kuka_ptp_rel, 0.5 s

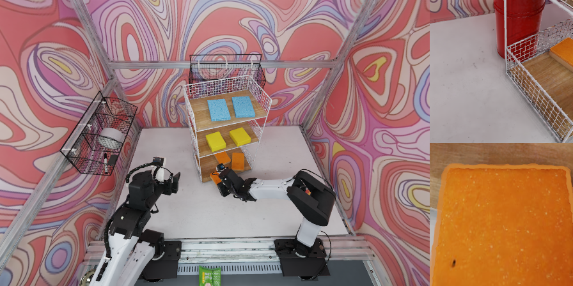R joints 53 103 52 -1 14 17, 291 11 45, 56 33 -76, 51 -86 0, 57. L joints -14 30 39 -33 0 0, 238 245 253, 88 -21 -42, -24 -97 0, 90. Camera -132 57 884, 64 -1 -77, -1 -100 0

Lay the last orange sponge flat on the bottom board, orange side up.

R: PTP_REL {A1 -1.72, A2 9.24, A3 9.59, A4 0.33, A5 -1.82, A6 -2.00}
R: GRIP(16.4)
L: GRIP(90.7)
